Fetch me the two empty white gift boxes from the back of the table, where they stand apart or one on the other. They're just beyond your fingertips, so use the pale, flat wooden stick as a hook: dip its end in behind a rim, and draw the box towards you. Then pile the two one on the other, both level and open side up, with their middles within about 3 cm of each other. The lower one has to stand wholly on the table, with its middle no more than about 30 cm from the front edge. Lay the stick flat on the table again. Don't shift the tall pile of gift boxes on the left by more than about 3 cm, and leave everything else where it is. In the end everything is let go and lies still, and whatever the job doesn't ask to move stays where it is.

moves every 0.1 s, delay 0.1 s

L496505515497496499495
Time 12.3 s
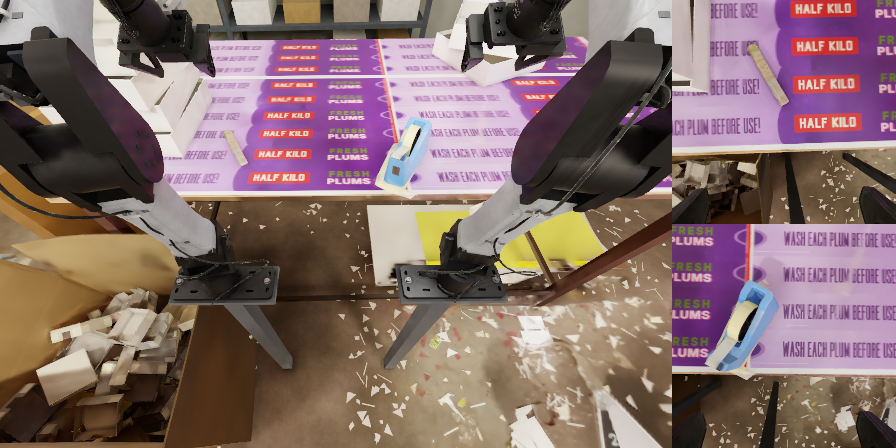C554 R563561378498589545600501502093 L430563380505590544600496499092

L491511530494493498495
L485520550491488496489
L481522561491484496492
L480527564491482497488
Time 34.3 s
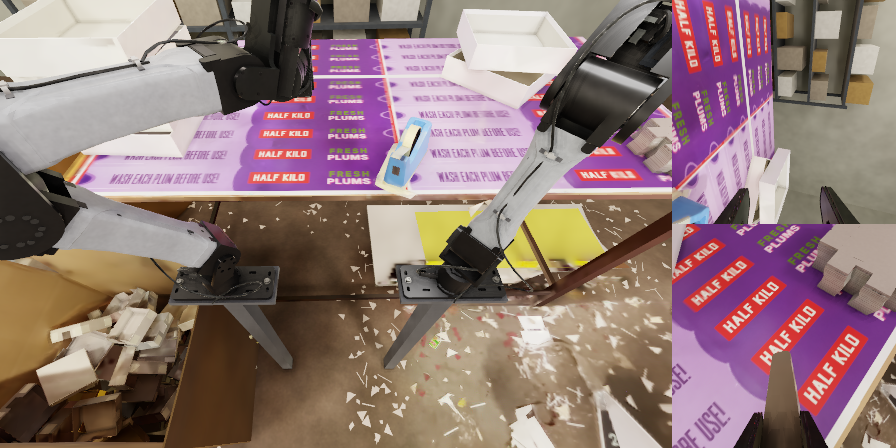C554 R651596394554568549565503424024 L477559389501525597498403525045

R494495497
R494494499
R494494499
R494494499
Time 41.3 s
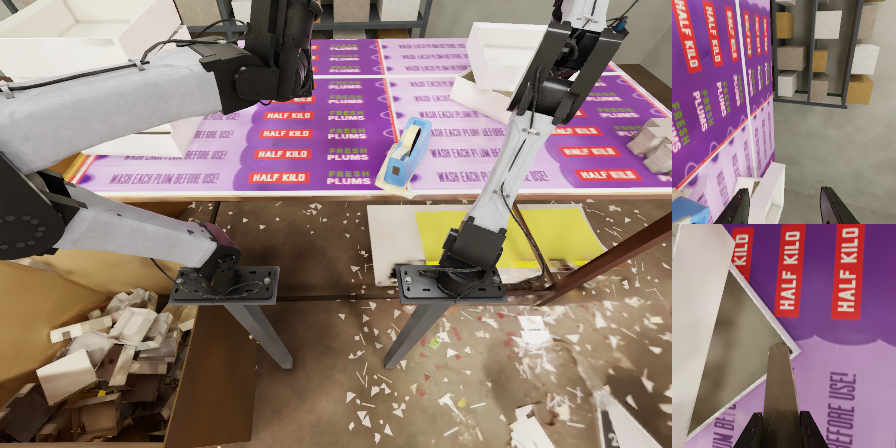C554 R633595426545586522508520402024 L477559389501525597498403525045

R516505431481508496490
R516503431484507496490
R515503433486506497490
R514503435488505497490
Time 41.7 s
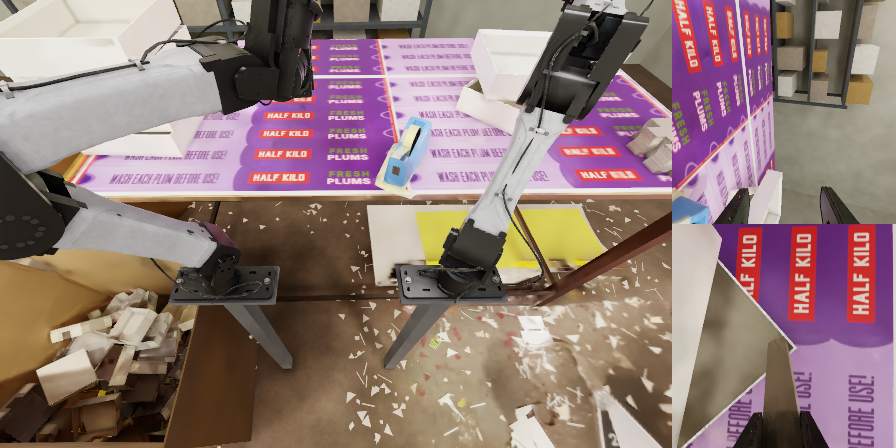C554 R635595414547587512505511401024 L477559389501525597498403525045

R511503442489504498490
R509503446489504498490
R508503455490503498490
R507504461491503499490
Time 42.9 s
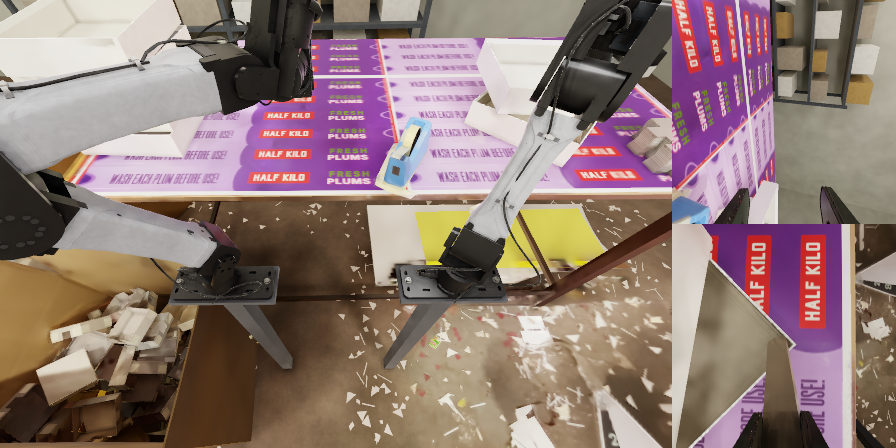C554 R637595398548587507503506400024 L477559388501525597498403525045

R503502490496501499490
R501502496
R500501498
hold
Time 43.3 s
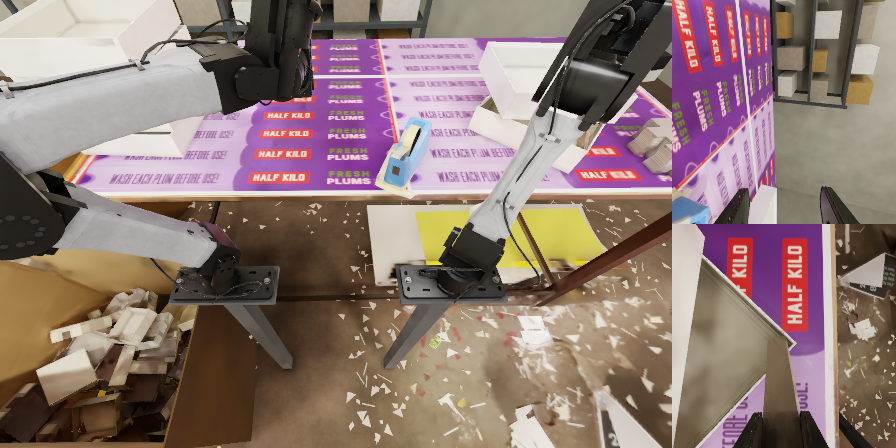C554 R638596394549587502501501400024 L477559388501525597498403525045

hold
hold
R500495504
R499489508501500502490
R499476509503499505490
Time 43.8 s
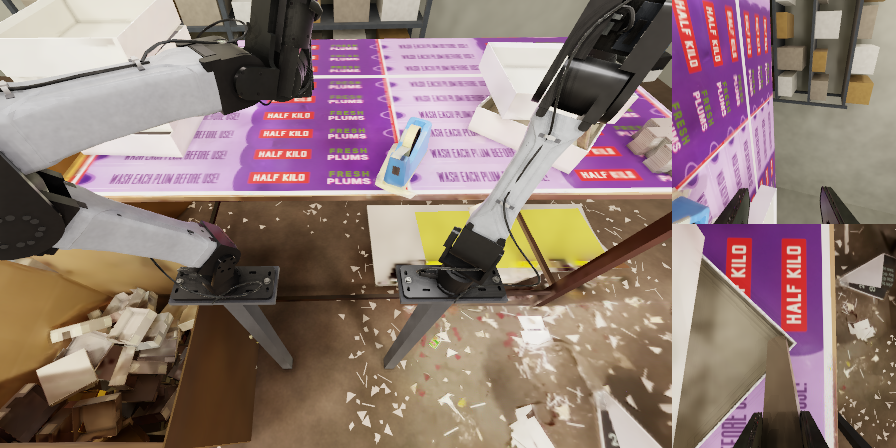C554 R638595393549587500501500400024 L477559388501525597498403525045

R502465514508497506490
R505454516517493507490
R506448517524489509490
R506447520535481509490
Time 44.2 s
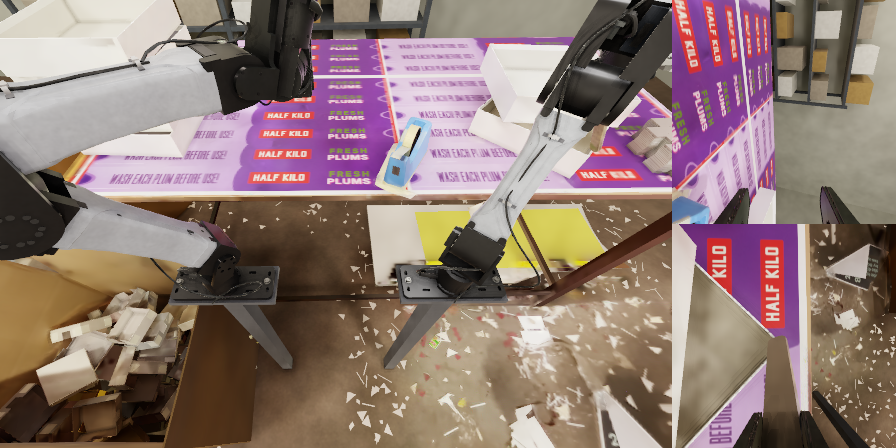C554 R640585387543590498499498400024 L477559388501525597498403525045

R506448523542475509490
R500450530543471508490
R493445537543470505490
R487450557538472503490
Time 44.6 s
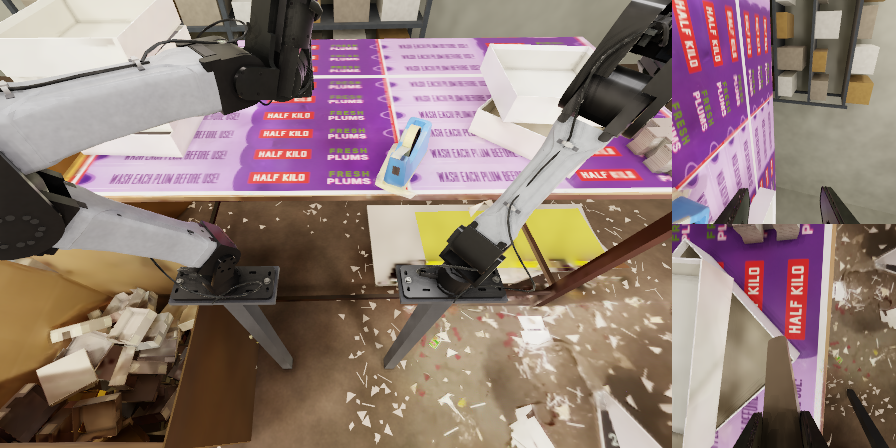C554 R649575383535590526507526404024 L477559388501525597498403525045

R483454571533475501490
R483464577528480500490
R483483577522483502490
R482492569518486504490
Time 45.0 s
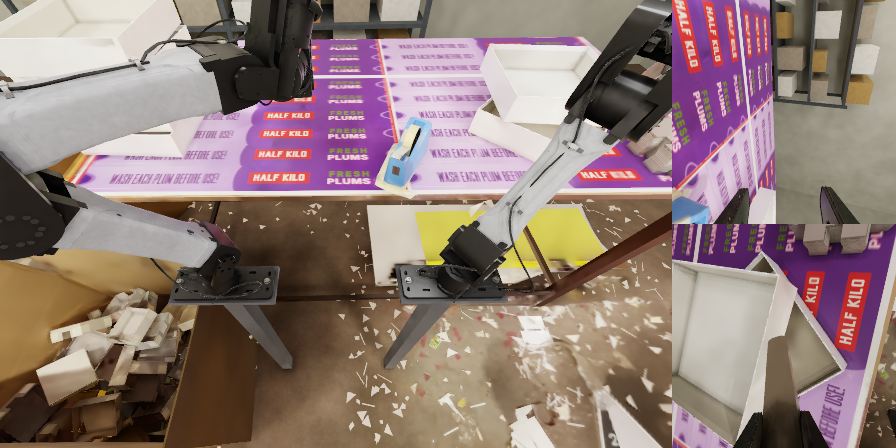C554 R650566393531581550519546413024 L477559388501525597498403525045

R483490557516488503490
R484483544515490502490
R484478537514491500490
R483478534513491500490
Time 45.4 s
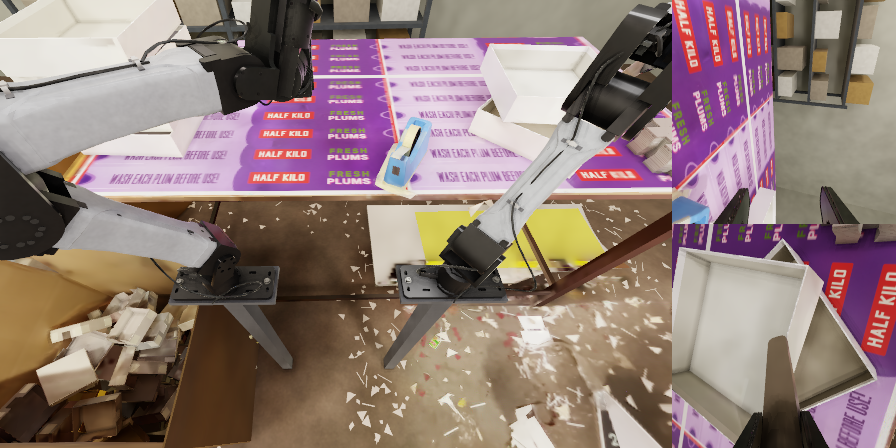C554 R650570401527580554520550416024 L477559389501525597498403525045

R483479534513491500490
R483479533513490500490
R483480533512490500490
R483483528510491501490
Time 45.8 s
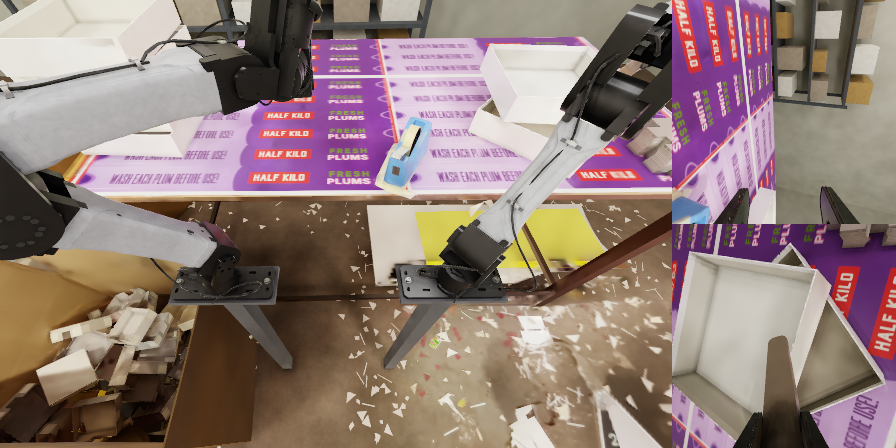C554 R650568403527578556522552417024 L477559388501525597498403525045

R488488520508493502490
R493496511505496503490
R497500505503497503490
R498501502
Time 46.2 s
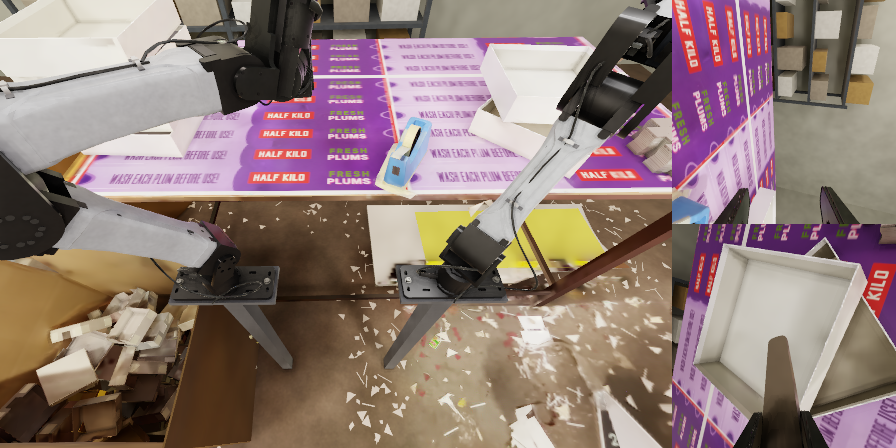C554 R646564409523574563526558423024 L477559388501525597498403525045

hold
hold
R501499498
hold
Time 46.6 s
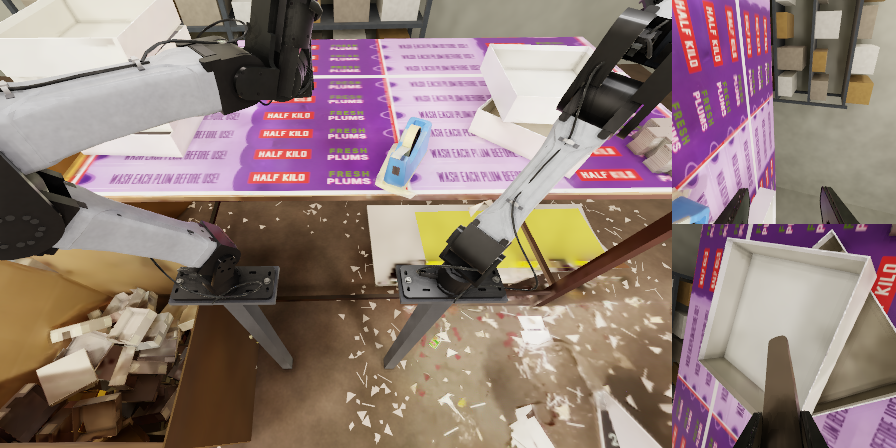C554 R645564410521573565526559424024 L477559388501525597498403525045

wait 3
R499506501497502499490
R498512503494503499490
R499522504490506499490
R498531507487508499490
R498536504485509500490
R501539499484509500490
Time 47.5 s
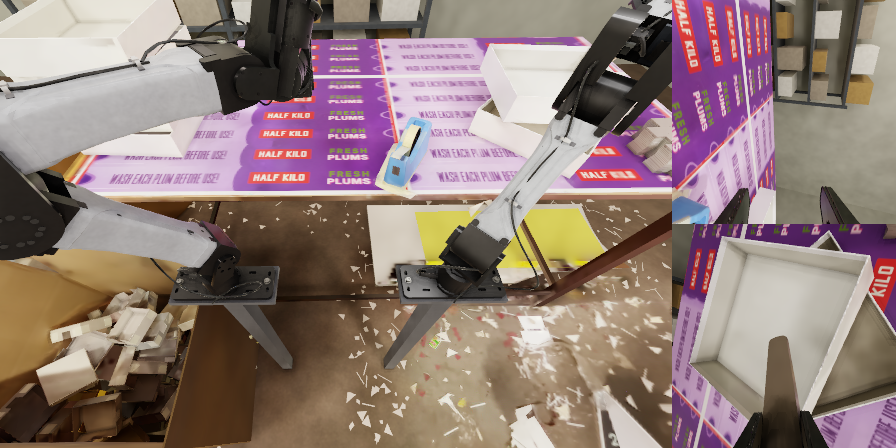C554 R644566412524576560527554420024 L477559388501525597498403525045

R504532490485509500490
R504525482487508501490
R504518478489507501490
R503513476489506500490
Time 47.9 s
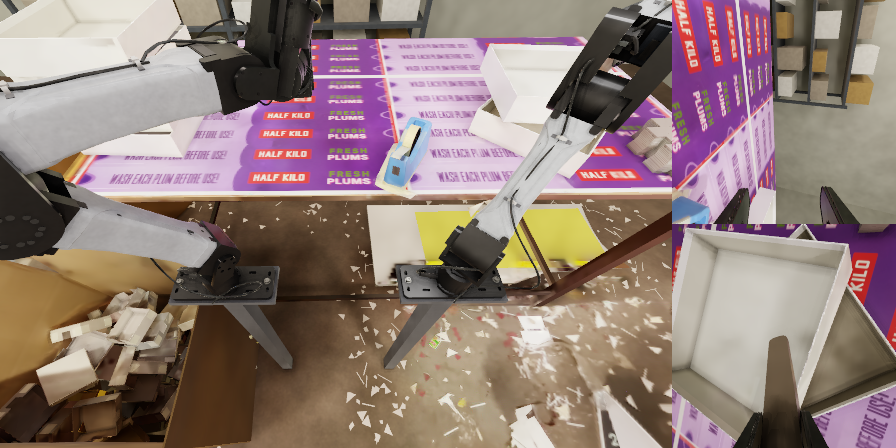C554 R644573411528582550523545414024 L477559388501525597498403525045

R502507475490505500490
R502503474490505499490
R503500471490505498490
R505499467488506497490
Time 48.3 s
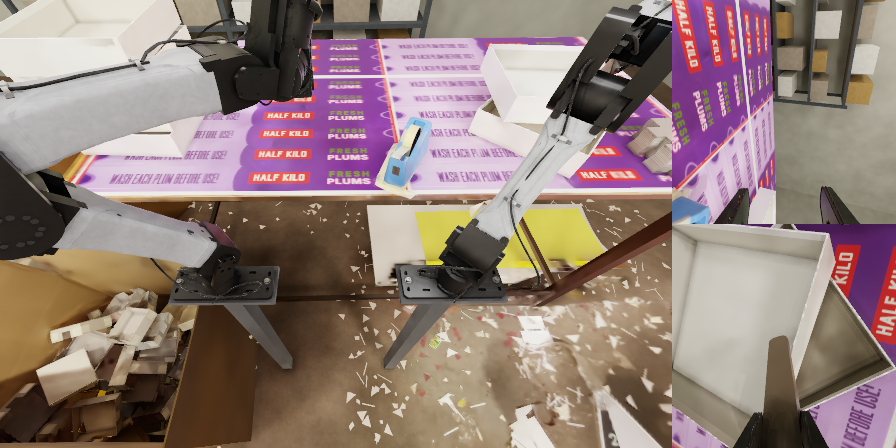C554 R643575408528585545521540411024 L477559388501525597498403525045

R506499464488506497490
R508499462487507497490
R509499465489506496490
R510499467490506496490
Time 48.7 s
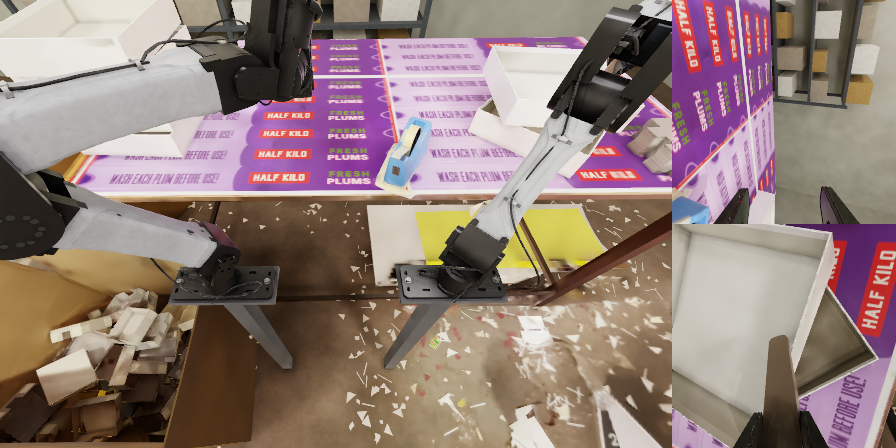C554 R642575405527587540520536409024 L477559388501525597498403525045

R510501472491506496490
R508501474491506497490
R508501475492506497490
R509500475492506496490
R509500475492506497490
R508501475492506497490
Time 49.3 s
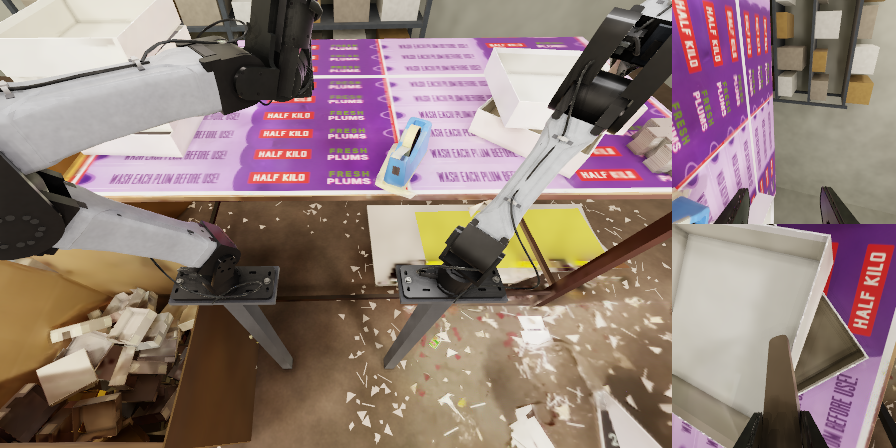C554 R643575403528588539520534408024 L477559388501525597498403525045

R508500478493505497490
R507501484494504497490
R504501492496502498490
R501501498
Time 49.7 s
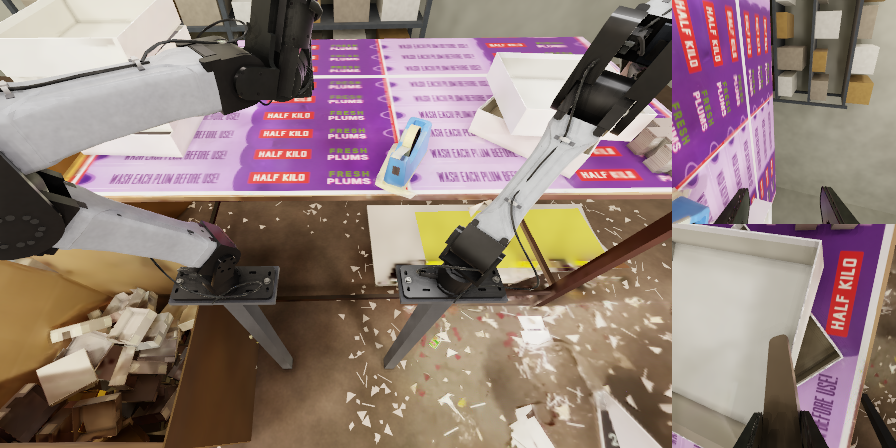C554 R645575397532589532516528405024 L477559388501525597498403525045

hold
R499501502
R499501502
R499501501
R499501501
R499501501
R499501501
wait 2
R500499508505499501490
R502496513510497503490
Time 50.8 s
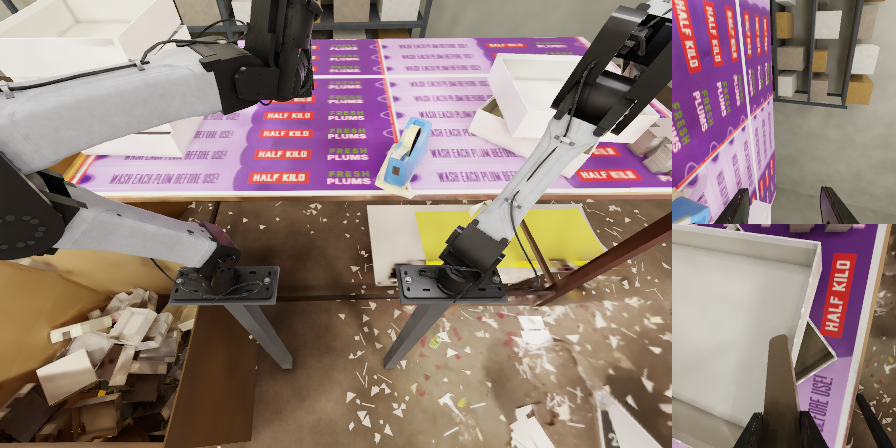C554 R645575397532590531516527405024 L477559388501525597498403525045

R499488519515496504490
R496478524521495505490
R487467527523493503490
R476457527524491502490
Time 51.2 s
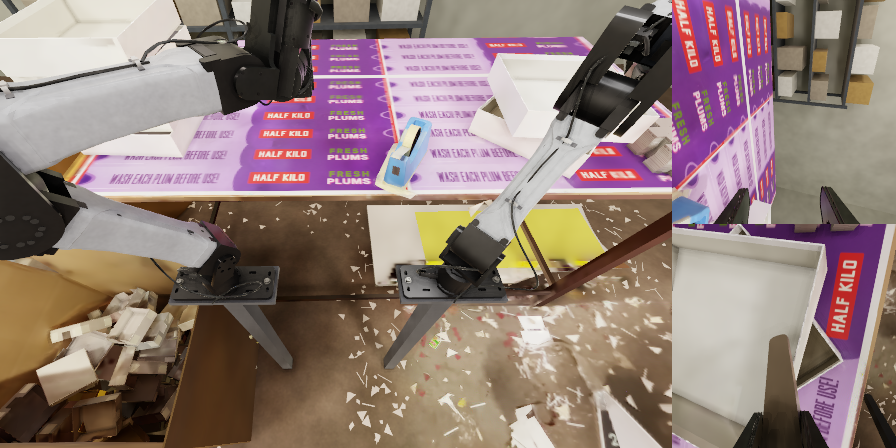C554 R647574398530588536516533407024 L477559388501525597498403525045

R459456524520484497490
R446457522517478493490
R431468521512468488490
R421478524507459485490
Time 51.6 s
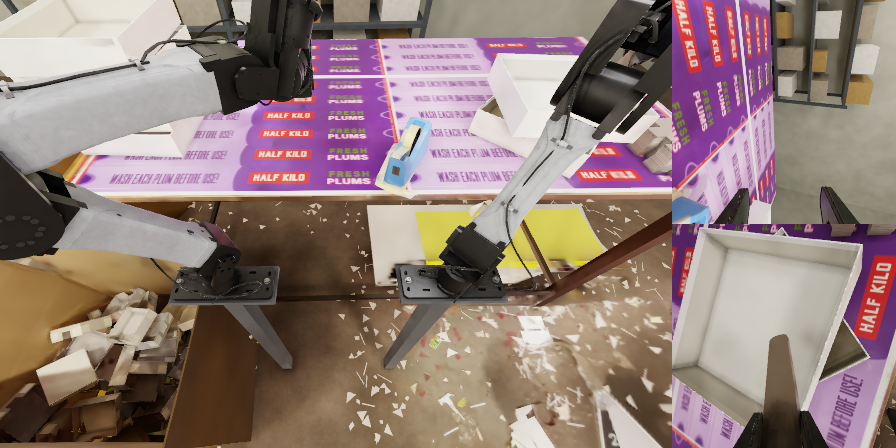C554 R638566400530581551527544414024 L477559388501525597498403525045

R418487523503454482490
R420490523502452480490
R423495522502453480490
R425498522502454480490
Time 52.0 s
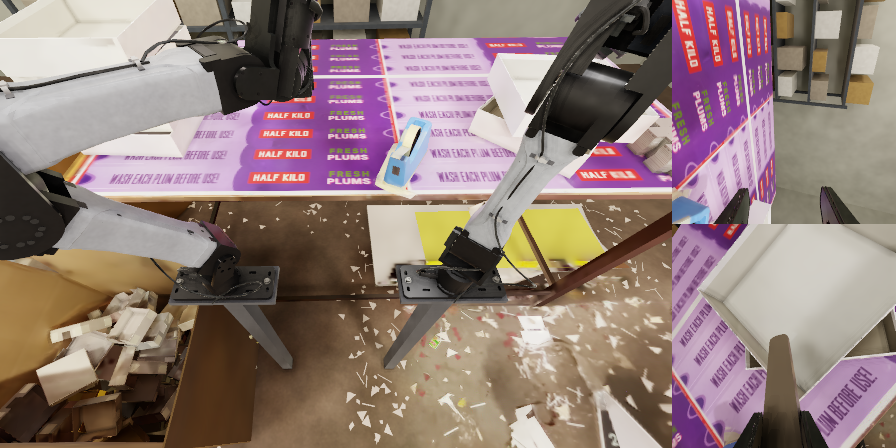C554 R615565402522577560566534433024 L477559388501525597498403525045

R432511523502457481490
R437521524502459483490
R444535524501463485490
R448542524501466487490
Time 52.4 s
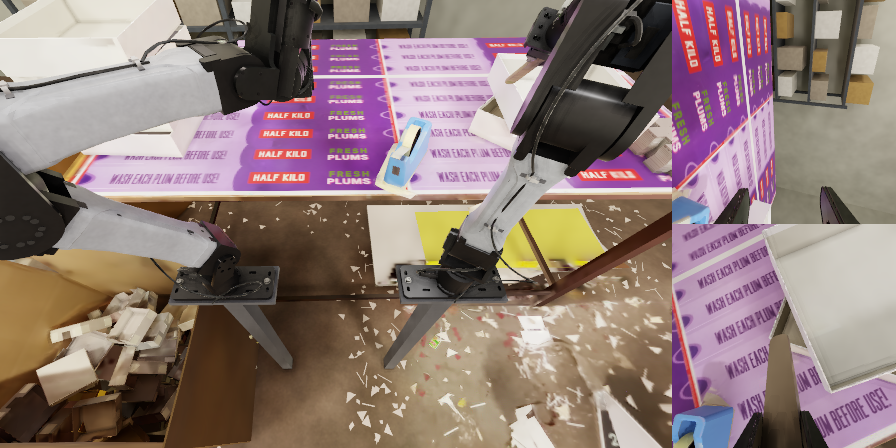C554 R596572406513575565592516464024 L477559388501525597498403525045

R457546520501471490490
R464547516502476493490
R474546512503483496490
R479547510503488499490
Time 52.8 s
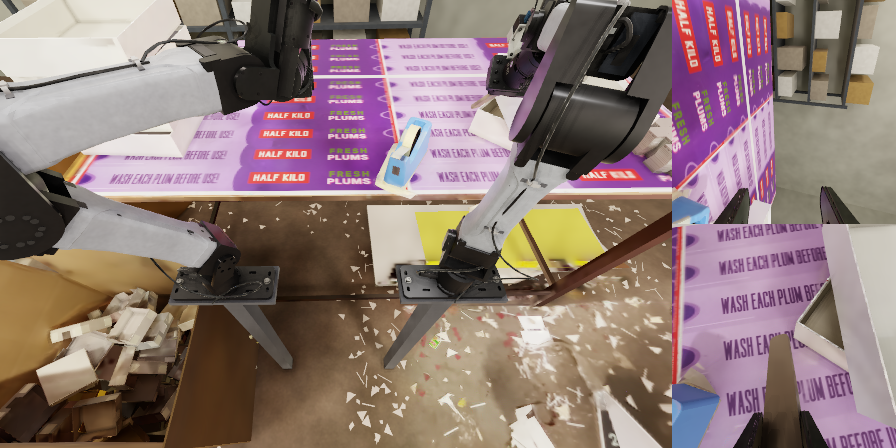C554 R587592409506575566599503486024 L477559388501525597498403525045

R482543509503491502490
R484541508502493503490
R485536505502493504490
R485531502501493504490
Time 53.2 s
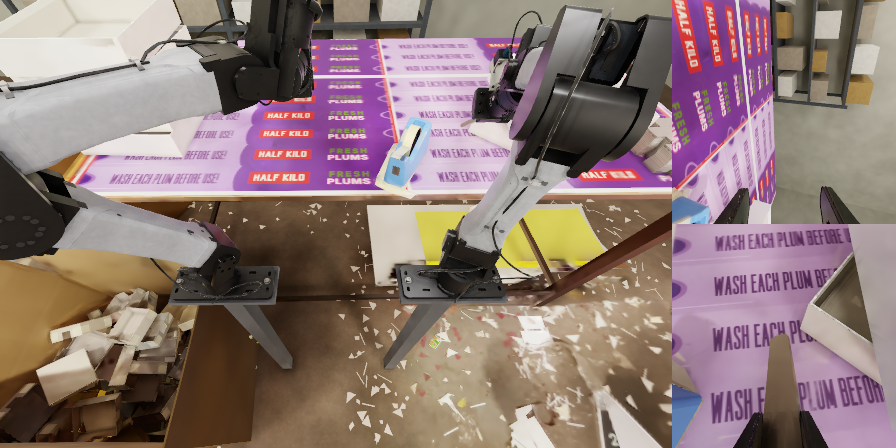C554 R586607409506574567600500490024 L477559388501525597498403525045

R485525496502494504490
R486522492502494504490
R486522488502494505490
R486526483501494505490
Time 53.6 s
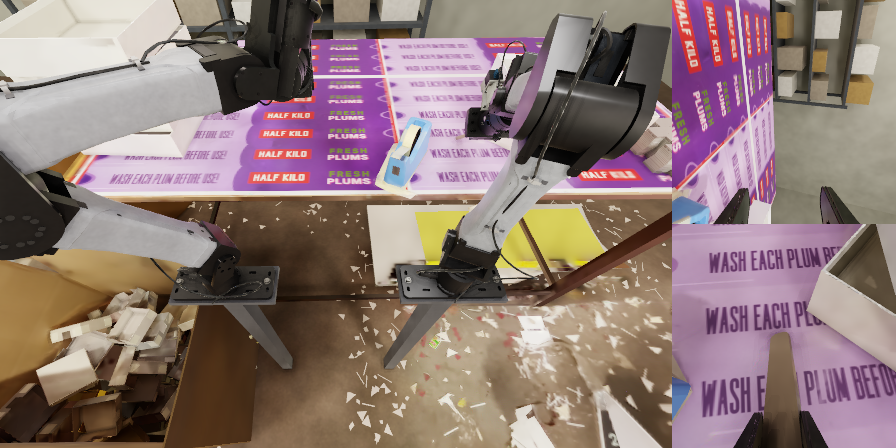C554 R584615406506573568600499492024 L477559388501525597498403525045

R487532481500495506490
R487537480498495506490
R487540481496495506490
R487544481494495506490
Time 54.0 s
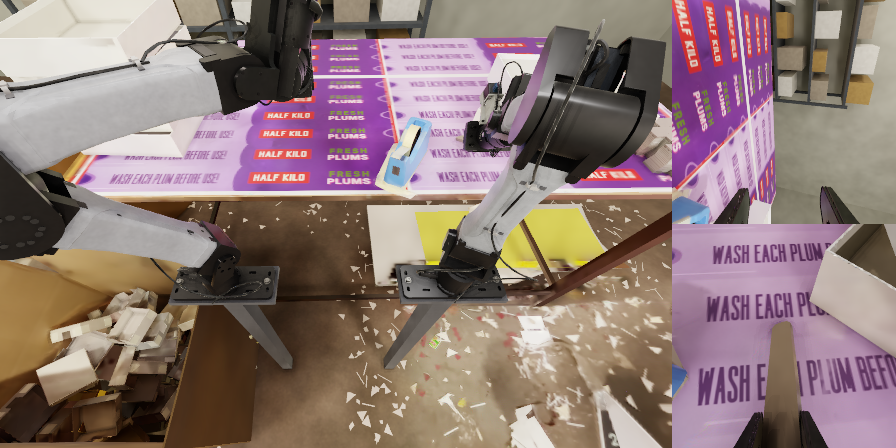C554 R584619402506568573600499493024 L477559388501525597498403525045

R487544484493496507490
R486545485492496507490
R486539488493496507490
R486532491493496507490
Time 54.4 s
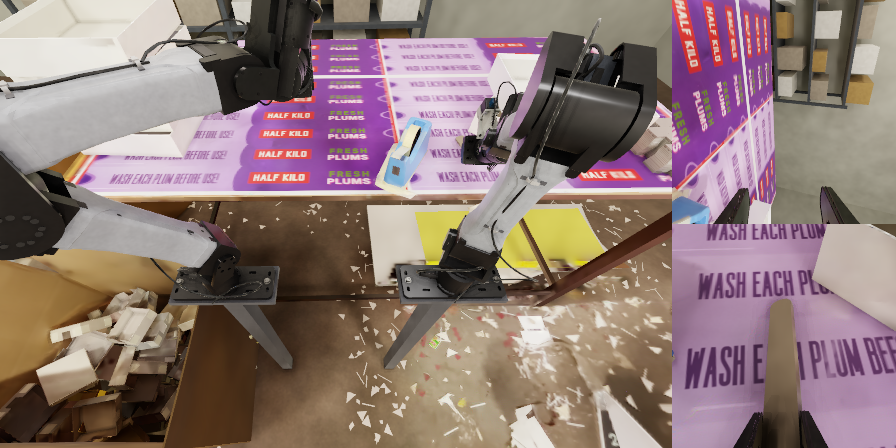C554 R584626398506569573600499494024 L477559388501525597498403525045

R486525493494496507490
R486520494495496506490
R487518495496496506490
R487518495496496506490
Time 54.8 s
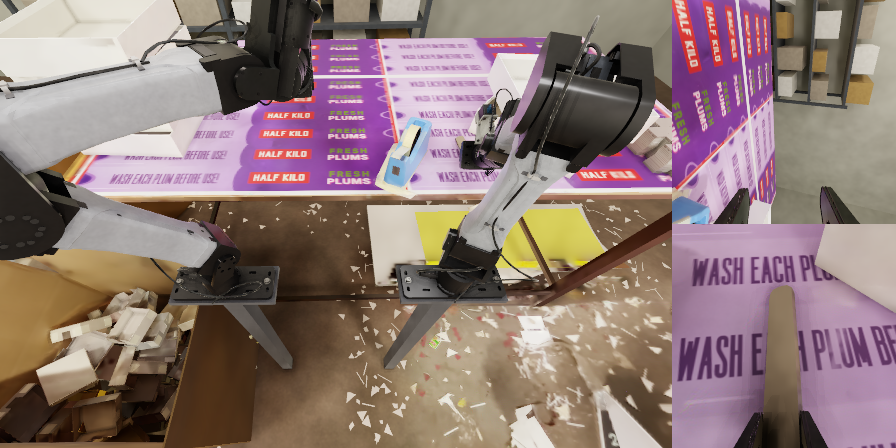C554 R584629398505570571600499493024 L477559388501525597498403525045

R487518495496496506490
R487518495496496506490
R488515496496496506490
R488511497497496505490
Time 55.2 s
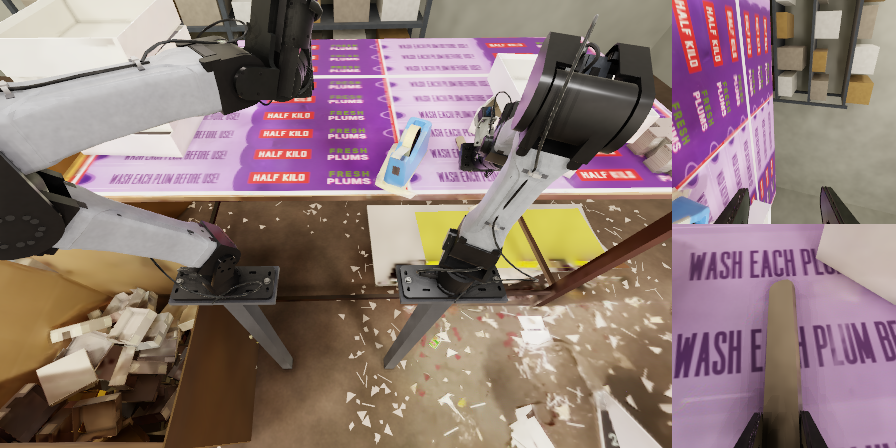C554 R584631397505571571600500493024 L477559388501525597498403525045

R490508497498496504490
R492504498499497503490
R494502500500498502490
R497499501
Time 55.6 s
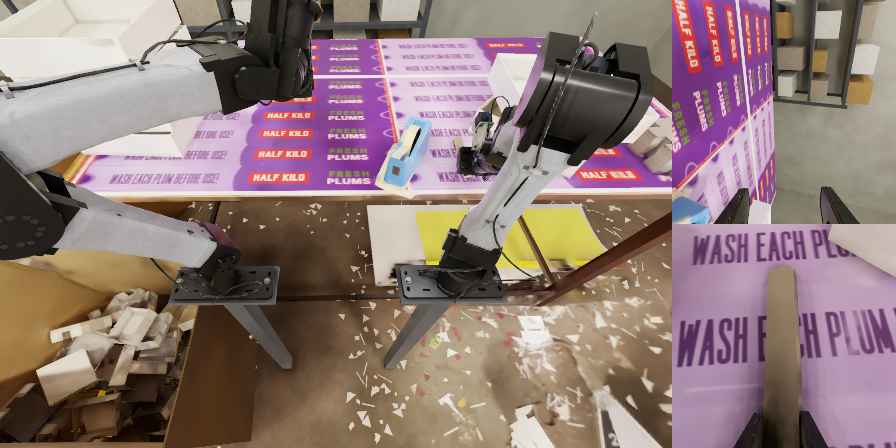C554 R582633396501573569600503495024 L477559388501525597498403525045

R499497502
R499497502
R499497502
R499497502
R499497502
R499498502
R500498502
R499498501
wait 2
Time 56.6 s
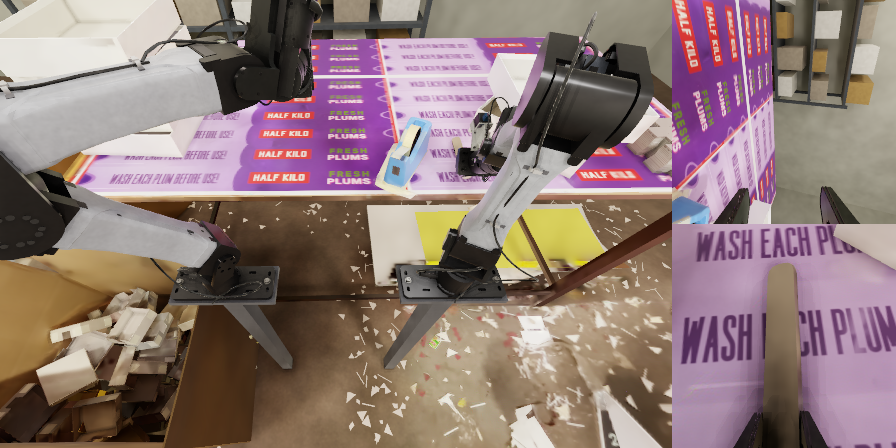C554 R582634396500573568600504496024 L477559388501525597498403525045

hold
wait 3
R501499501
R501499501500500500525
R501499501500500500525
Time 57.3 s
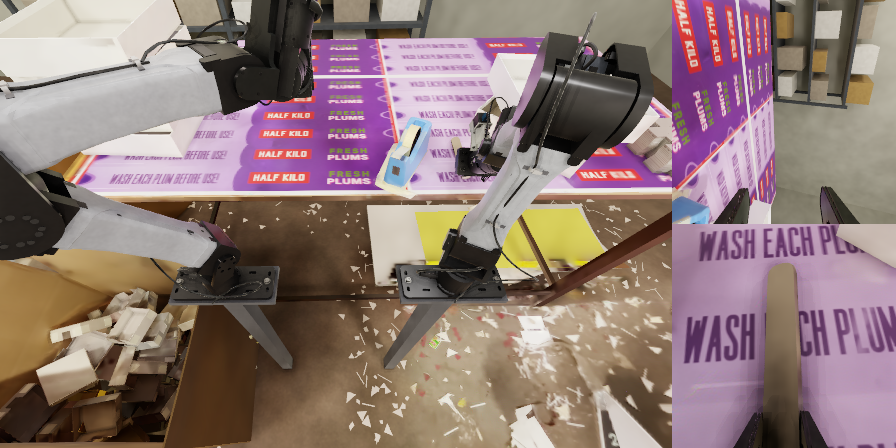C554 R581634396500573568600504496025 L477559388501525597498403525045

R502498501500500500520
R507494505
R507494505
R506495505
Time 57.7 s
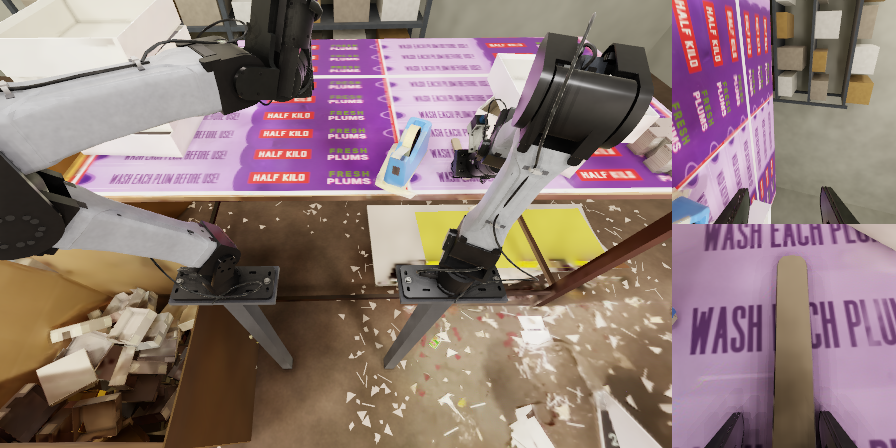C554 R580635395498574567600505497047 L477559388501525597498403525045

R506484501
R505473498
R504454495501502498500
R507436497503503497500
R508418501504506495500
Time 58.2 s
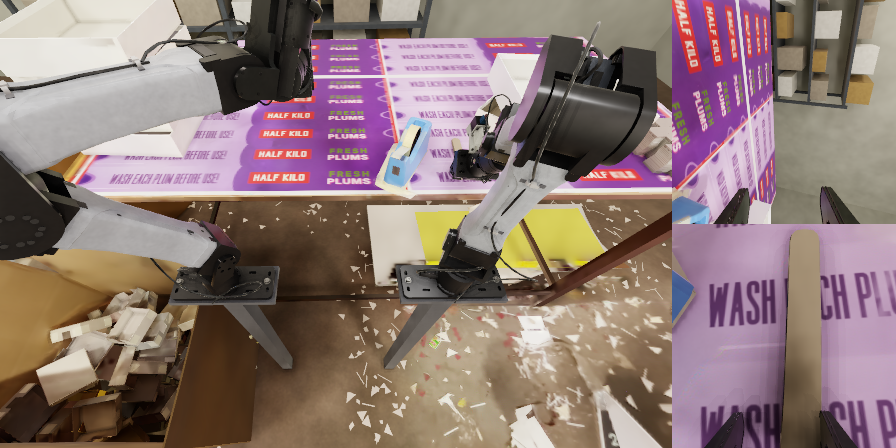C554 R577631389495580560600509496047 L477559388501525597498403525045

R508411500502509494500
R507414498500511494500
R505419499499512494500
R506437501500511494500
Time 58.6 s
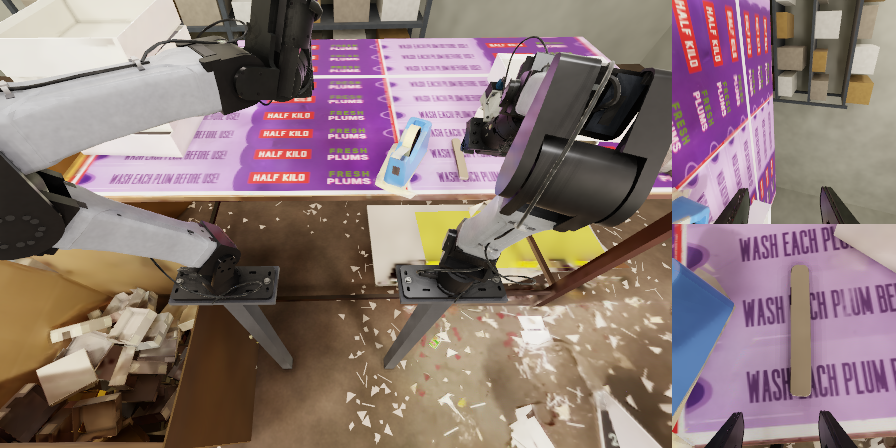C554 R575608384498584554599509491047 L477559388501525597498403525045

R508451503502509494500
R509468503503507495500
R509477505504505495500
R508482505505504495500
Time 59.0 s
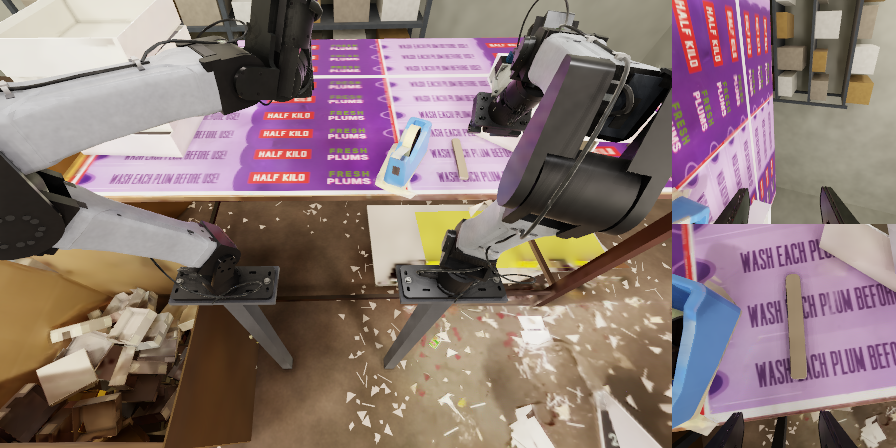C554 R575598383502586551599507485047 L477559388501525597498403525045

R507483505505503496500
R506483505505503496500
R506483505505502496500
R505484505504502496500
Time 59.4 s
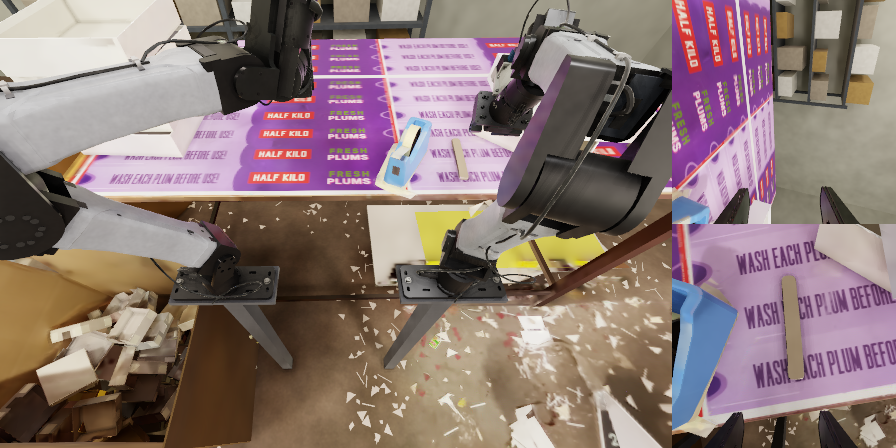C554 R576597383504586551598506483047 L477559388501525597498403525045

R504489504503501497500
R502495502
hold
hold
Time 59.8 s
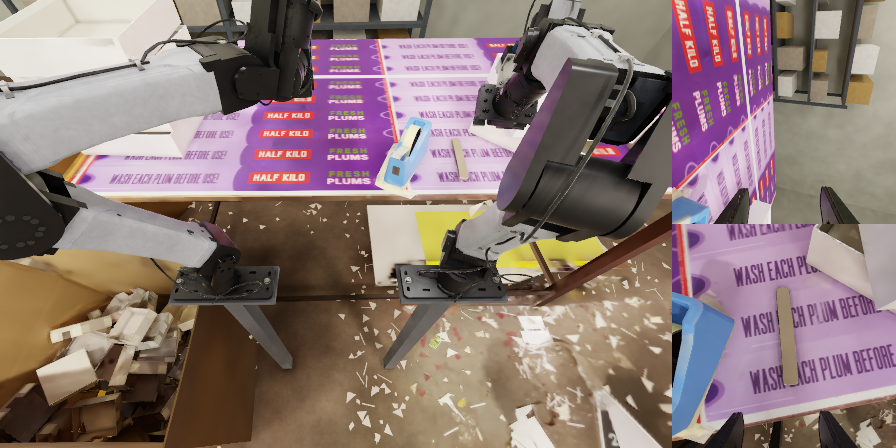C554 R577594384507584554598504482047 L477559388501525597498403525045

hold
hold
hold
hold
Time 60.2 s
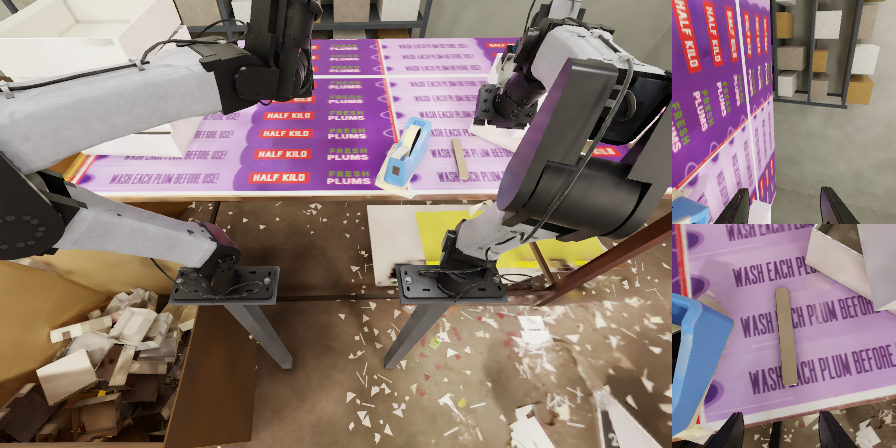C554 R577594384507584554598503482047 L477559388501525597498403525045

hold
hold
hold
hold
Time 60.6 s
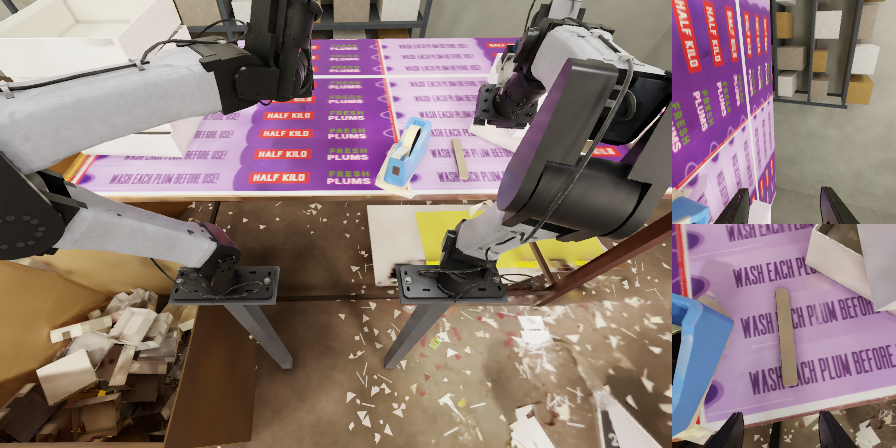C554 R577594384507584554598503482047 L477559388501525597498403525045

hold
hold
hold
hold
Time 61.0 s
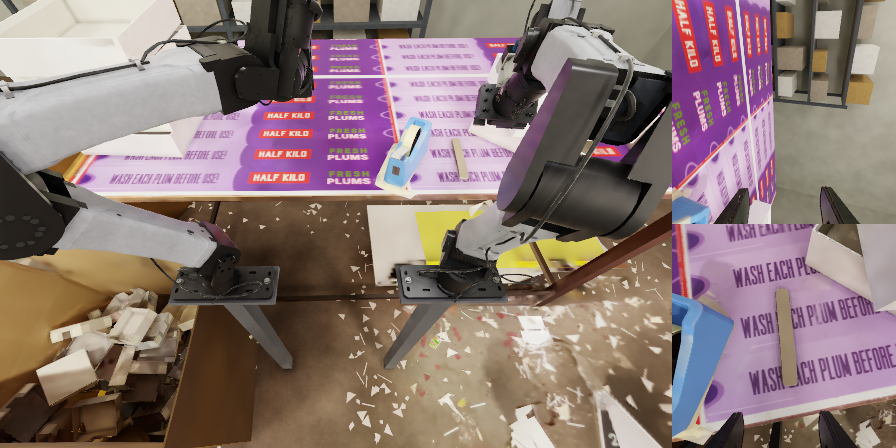C554 R577594384507584554598503482047 L477559388501525597498403525045

done
